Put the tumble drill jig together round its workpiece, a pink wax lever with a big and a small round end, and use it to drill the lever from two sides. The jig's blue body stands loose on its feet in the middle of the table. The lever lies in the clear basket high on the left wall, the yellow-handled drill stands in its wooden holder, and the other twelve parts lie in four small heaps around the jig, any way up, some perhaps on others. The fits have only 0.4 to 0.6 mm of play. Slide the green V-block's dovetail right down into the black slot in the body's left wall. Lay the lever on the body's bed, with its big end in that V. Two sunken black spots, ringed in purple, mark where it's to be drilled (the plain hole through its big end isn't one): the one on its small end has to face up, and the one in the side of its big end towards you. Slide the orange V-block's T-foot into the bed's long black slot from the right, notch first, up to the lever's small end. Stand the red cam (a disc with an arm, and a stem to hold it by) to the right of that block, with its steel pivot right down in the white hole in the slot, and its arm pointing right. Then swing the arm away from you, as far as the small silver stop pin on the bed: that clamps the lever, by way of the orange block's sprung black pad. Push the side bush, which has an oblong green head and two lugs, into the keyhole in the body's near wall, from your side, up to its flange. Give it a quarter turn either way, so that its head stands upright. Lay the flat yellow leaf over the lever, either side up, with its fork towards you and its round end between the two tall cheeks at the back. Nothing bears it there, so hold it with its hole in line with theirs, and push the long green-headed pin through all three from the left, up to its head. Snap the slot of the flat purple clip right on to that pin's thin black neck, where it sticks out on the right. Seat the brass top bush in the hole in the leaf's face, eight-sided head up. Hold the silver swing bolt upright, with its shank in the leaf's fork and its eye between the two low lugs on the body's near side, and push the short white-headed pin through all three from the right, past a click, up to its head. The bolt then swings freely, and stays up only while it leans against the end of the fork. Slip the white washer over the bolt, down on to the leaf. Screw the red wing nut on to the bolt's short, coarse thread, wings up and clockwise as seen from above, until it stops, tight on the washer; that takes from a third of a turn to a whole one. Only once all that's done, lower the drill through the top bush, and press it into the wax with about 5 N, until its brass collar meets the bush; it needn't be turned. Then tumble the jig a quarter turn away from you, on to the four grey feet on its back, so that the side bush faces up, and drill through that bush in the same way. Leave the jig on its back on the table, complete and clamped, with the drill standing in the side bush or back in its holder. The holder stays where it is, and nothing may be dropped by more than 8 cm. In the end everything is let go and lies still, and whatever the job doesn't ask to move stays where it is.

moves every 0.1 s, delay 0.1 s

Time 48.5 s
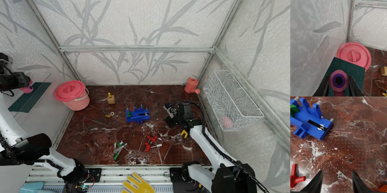C551 R536674341461571558582498557050 L355593360468552579594505534027

L564466515512524512490
L573501514497528505490
L573527510487529502490
L573539502483529500490
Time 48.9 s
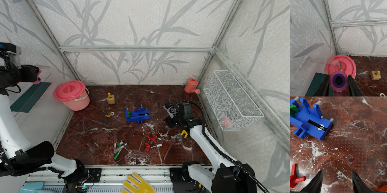C551 R536674341461571558582498557050 L375583363485540591599510512027

L573543499482529500490
L575546499484530501490
L575545498487530502490
L574544498491530502490
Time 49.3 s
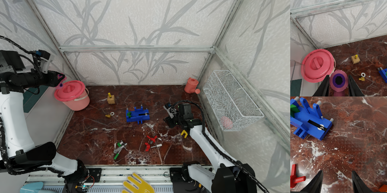C551 R536674341461571558582498557050 L403600364517558579597507475027

L573536496496529503490
L571531496500529503490
L569527500504529503490
L567529504506528502490
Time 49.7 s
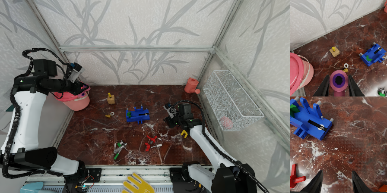C551 R536674341461571558582498557050 L424615361536567564586502449027

L566532506506528502490
L566534509506527501490
L565536513505527500490
L564544515503527500490
